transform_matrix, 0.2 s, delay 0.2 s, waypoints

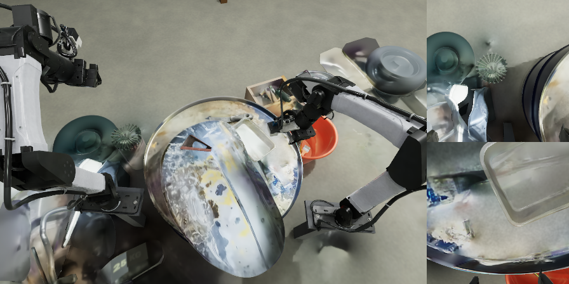R 241 -203 547, -3 19 -98, 95 31 4, 43. L 272 451 733, 48 2 -88, 2 -100 -2, 92. Camera -195 42 1253, 49 2 -87, 7 -100 2
right matrix: -0.307 0.951 -0.025 0.241 0.932 0.306 0.194 -0.203 0.192 0.036 -0.981 0.547; gripper: 0.043
left matrix: 0.879 0.019 0.476 0.272 0.009 -1.000 0.024 0.451 0.476 -0.017 -0.879 0.733; gripper: 0.092

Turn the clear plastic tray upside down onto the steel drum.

right matrix: -0.652 0.749 -0.117 0.221 0.698 0.653 0.293 -0.168 0.296 0.110 -0.949 0.508; gripper: 0.039
left matrix: 0.879 0.019 0.477 0.272 0.008 -1.000 0.024 0.451 0.477 -0.017 -0.879 0.733
